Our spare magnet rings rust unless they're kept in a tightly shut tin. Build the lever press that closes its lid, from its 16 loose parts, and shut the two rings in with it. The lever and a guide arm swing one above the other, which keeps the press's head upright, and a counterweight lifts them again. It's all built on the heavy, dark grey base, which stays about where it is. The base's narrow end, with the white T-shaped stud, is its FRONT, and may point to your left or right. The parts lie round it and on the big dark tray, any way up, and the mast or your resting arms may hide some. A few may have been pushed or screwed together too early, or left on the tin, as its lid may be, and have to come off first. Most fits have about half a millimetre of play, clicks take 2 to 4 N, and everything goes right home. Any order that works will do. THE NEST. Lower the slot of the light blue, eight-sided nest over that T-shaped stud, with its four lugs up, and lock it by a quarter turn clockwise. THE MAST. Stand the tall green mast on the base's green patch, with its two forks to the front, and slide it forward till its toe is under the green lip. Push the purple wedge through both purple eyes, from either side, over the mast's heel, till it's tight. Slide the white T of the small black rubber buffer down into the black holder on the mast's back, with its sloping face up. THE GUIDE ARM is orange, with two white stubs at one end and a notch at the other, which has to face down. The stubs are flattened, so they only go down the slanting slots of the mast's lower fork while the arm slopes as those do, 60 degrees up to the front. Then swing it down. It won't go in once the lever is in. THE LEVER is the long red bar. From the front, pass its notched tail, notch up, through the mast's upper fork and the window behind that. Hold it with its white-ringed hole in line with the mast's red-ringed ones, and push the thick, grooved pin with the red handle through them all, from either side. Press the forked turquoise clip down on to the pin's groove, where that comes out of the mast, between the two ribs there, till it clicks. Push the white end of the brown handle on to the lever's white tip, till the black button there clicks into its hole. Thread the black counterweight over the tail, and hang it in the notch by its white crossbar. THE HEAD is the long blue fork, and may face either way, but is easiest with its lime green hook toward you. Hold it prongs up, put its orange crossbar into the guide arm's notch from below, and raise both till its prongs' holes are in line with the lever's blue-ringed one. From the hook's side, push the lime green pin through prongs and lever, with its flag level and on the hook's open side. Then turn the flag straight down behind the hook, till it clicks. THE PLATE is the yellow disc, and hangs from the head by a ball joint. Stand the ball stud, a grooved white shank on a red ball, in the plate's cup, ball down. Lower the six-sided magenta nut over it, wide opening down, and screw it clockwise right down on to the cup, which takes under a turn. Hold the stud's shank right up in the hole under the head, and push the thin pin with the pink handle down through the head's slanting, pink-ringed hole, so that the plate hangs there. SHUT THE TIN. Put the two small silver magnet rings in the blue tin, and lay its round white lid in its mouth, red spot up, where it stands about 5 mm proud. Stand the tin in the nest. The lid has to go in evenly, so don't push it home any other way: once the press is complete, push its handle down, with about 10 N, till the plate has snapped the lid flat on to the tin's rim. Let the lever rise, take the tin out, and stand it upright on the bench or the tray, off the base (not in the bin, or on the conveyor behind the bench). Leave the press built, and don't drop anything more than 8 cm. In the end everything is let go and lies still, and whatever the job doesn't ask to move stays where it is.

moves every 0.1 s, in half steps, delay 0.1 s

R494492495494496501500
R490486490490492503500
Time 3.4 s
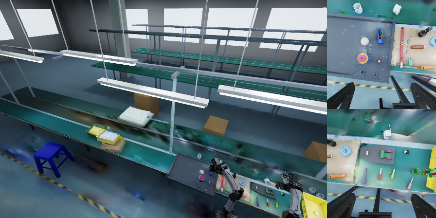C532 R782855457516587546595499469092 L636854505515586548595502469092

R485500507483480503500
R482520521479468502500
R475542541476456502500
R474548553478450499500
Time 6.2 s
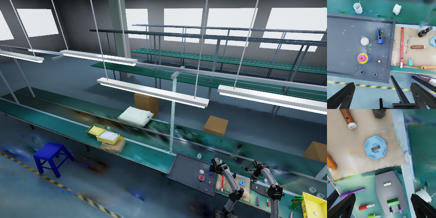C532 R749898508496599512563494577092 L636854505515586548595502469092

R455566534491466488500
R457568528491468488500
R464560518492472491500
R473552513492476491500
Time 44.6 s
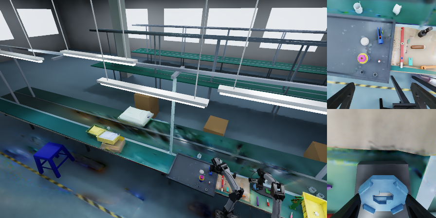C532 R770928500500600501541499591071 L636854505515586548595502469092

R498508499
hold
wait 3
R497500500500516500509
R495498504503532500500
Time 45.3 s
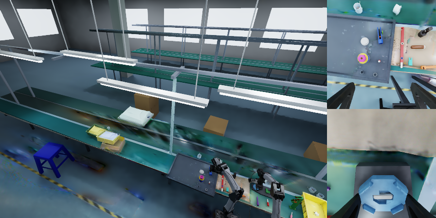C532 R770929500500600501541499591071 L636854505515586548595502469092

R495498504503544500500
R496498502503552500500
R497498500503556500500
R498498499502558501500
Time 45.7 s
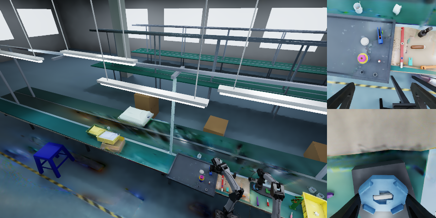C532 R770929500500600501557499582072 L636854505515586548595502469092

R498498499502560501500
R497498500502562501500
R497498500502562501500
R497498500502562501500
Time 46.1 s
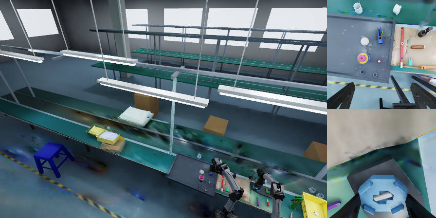C532 R770929499500600501576499565072 L636854505515586548595502469092

R497498500502560501500
R497498500502560501500
R497498500502562501500
R497498500502562501500
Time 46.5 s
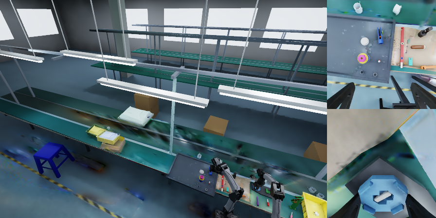C532 R770929499501600501591499542072 L636854505515586548595502469092

R497498500502562501500
R497498500502560501500
R497498500502562501500
R497498500502562501500
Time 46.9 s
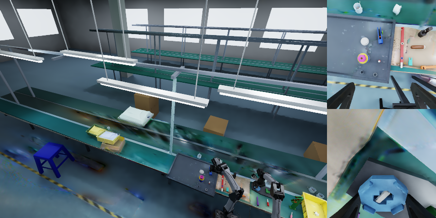C532 R770929499501600501599499517072 L636854505515586548595502469092

R497498500502562501500
R498498499502560501500
R498498499502554501500
R498498499502548501500
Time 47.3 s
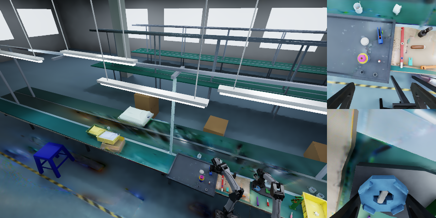C532 R770929499501600501600499490072 L636854505515586548595502469092

R497498498502540501500
R497498498502534501500
R497500498500532500500
R497500498500530500500
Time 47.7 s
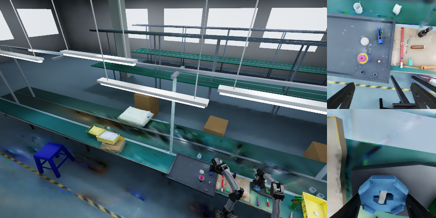C532 R770929499501600501596499473072 L636854505515586548595502469092

R497498498500530500500
R498500499500528500500
R498500499500528500500
R498500499500528500500
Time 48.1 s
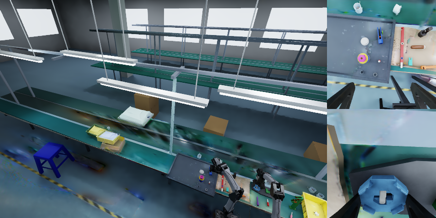C532 R769929499501600501593499462072 L636854505515586548595502469092

R498500499500524500500
R500498497500520500500
R500498497500508500500
R498498499500498500500
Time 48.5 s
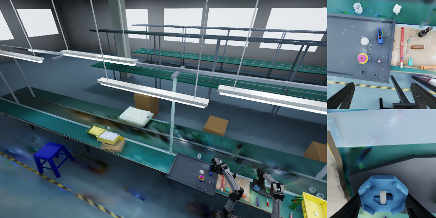C532 R769929499501600501590500456072 L636854505515586548595502469092

hold
hold
R498498499500500500520
R498498499500500500520
R498498499500500500511
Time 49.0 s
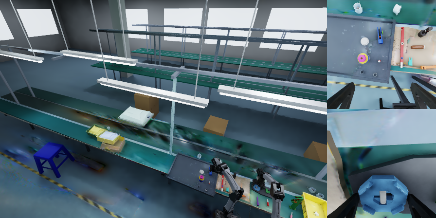C532 R769929499501600501590500456085 L636854505515586548595502469092

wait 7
R500496500
R498492499
R498486499
R498480499500502500500
R498472499
R498464496
R499448494497502500500 L528510499498506493500
R499434492 L558518498498512486500
R502418494 L581534498493518480500
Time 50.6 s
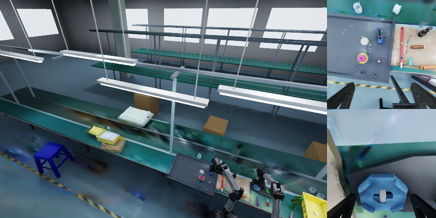C532 R769928499501600500590499456091 L637855505516587547595500468092

R504414491 L590536499492520477500
R506408489502502501500 L587532500495518476500
R504420488 L563516502499512482500
R503408485506500499500 L564518500499510482466
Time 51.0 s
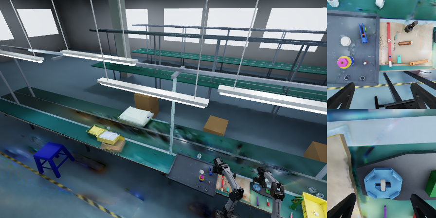C532 R769922500501600500590499456091 L650864505528589537590489458092

R508388486510500500500 L570520499499512482466
R513368490514500498500 L586534494494516478482
R513384490513500500500 L567520497496512482500
R513386480513498500500 L564518495497510480500
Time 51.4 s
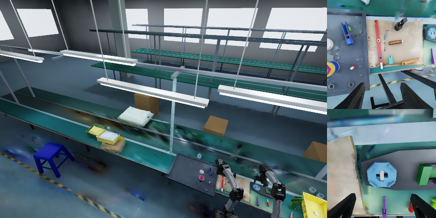C532 R770912500502600504589500455091 L660870504537588530586480452058

R511390471510496500500 L569522494497512480500
R514380468513496500500 L584536487491516478500
R509392474514496501500 L567522490495512484500
R511388468517496500500 L567518490496512482500
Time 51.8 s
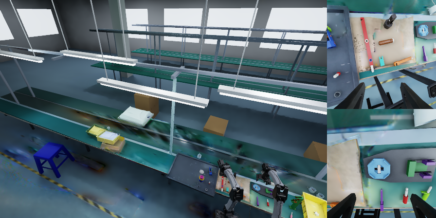C532 R773901499503600508590501456091 L669876503544587522580472447058

R510388463517496500500 L571524488496514482500
R514380461518494499500 L584534480491518481500
R508396469517494500500 L566524484495512484500
R507396463520494500500 L565522486495512484500
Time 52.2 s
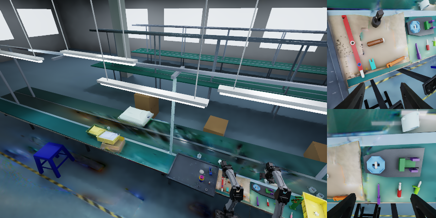C532 R776889495505599515590502456091 L680881500550585514574466442058

R506398455520494500500 L570526482495514484500
R509390447523494499500 L585532476491518481500
R505404456520494500500 L567524480492514484500
R503406452521494498500 L566524482495514484500
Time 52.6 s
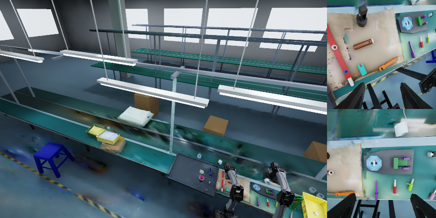C532 R780878491506597522590504457091 L689886497555583507567461437058

R505408449521494498500 L570530479493514485500
R510402440524494498500 L584540470492520484500
R505416449520494497500 L567530477493514485500
R503420445521494495500 L564528480493514485500
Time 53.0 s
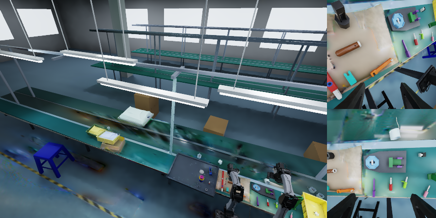C532 R783868485509595530590505457091 L699890493559581500559457432058

R503424442521494495500 L571530478496516485500
R508418432526496495500 L584536470495522484500
R504432441521496495500 L567528473495518486500
R502440440521496495500 L567524477498516486500
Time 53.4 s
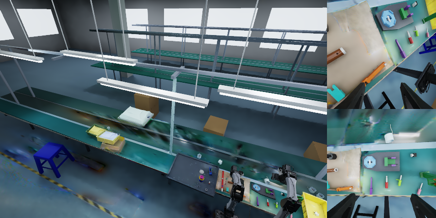C532 R786859477512592538590506457091 L709895489562578494550454427058

R506448438521498495500 L572522476501518486500
R513450425522502494500 L587528467500522483500
R507450443520500493500 L569524474498518486500
R510458446522502491500 L568522475502516484500
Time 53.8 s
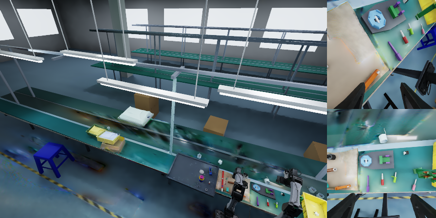C532 R790854466516589543588506454091 L720899484565575488540454421058

R519476444520508493500 L575516476506518482500
R533486432519514494500 L588520468507522480500
R525476456520508490500 L572514473503518485500
R527482467519510491500 L571512478505518484500
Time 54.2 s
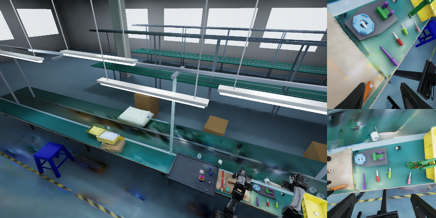C532 R794854454521588543584507446091 L730902480567572485529455415058

R533500469515514493500 L575508479507518480500
R542516459512520497500 L590508472511522478500
R533502472514514495500 L573506475507518480500
R529496484514512495500 L566502482509514482500
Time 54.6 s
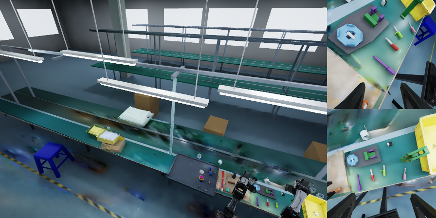C532 R800860445524589540576508436091 L741903477570569482517459411058

R530498490514512495500 L562498486509512482500
R535510483510516497500 L570498482510514480500
R535516479508518499500 L578500478511516481500
R540520480507520500500 L587494480514516478500
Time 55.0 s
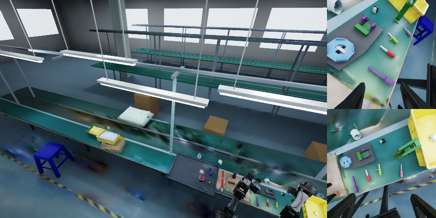C532 R805865441525590536570509429091 L750903474574565480508463408058

R544526478505524504500 L596484484516516475500
R548532476502526504500 L606474488520514470500
R540522487503520502500 L586468499517510473500
R539528484500522503500 L584466500519508471500
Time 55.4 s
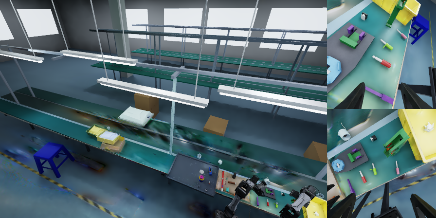C532 R810871435524592531561511421091 L762905468576560476496467406058

R543532479499524504500 L590466499519506471500
R548542468495528506500 L604464494523508469500
R541532478496522505500 L585470496518506476500
R539532477495522504500 L584468497517504473500
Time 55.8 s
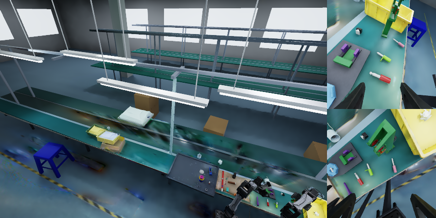C532 R814878432521594526551512415091 L773902466581553475487475404058

R540536472494524505500 L589468501519502471500
R545548463491530508500 L602466496520502470500
R536536472494524505500 L584472495516502475500
R533534472492522504500 L582470493515502473500
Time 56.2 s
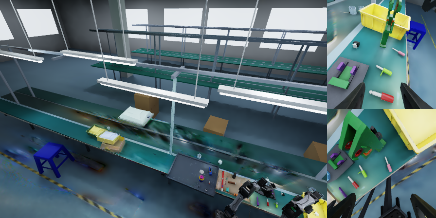C532 R819886427517597519541511409091 L784901463585547475481483403058

R534534471492522504500 L588470495516500472500
R537546463488526509500 L603470492515500469500
R529538471491520506500 L582476491512500477500
R525532473492518504500 L580480487509498477500
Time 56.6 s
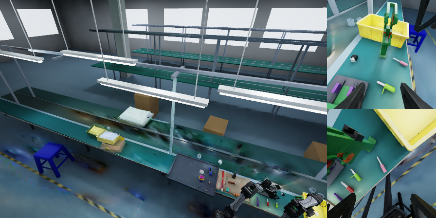C532 R823893423512598513531508405091 L796900460588540475477490403058

R523526475490518503500 L583482489509498477500
R527532470489518504500 L594484487509498474500
R527536470488518506500 L597494477508498476500
R524530471489518504500 L589498474507498478500
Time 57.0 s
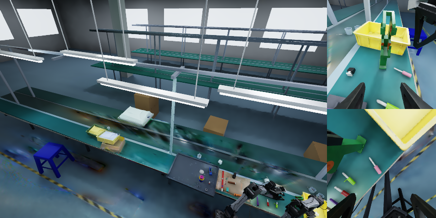C532 R825898419508599507525505403091 L807900457590535474474495404058

R519516477492514501500 L567492487506496482500
R518512479494512501500 L559490491505496484500
R517508480496512499500 L554488495503496485500
R515506483496510499500 L550488497503496485500
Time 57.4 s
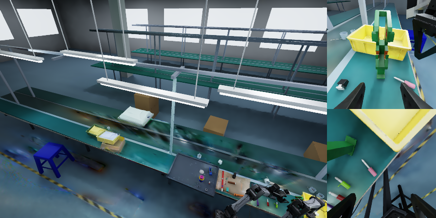C532 R826903416505600503520502402091 L816902452591531473472497404058

R514500488497508498500 L544496490502496487500
R510498493498506496500 L538500489503496490500
R512496494498506496500 L536496492503496490500
R510496493498506496500 L534494495503496490500
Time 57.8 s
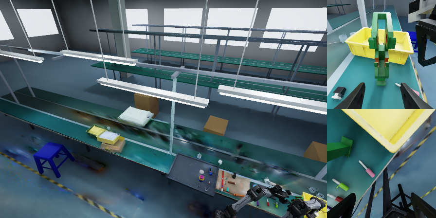C532 R827903415504600502518501402091 L820903450592529472471499404058

R509496494500506497500 L532492497502496491500
R508496496 L530496497502496491500
R507496498 L528500496500496493500
R506496499 L528504493500496493500
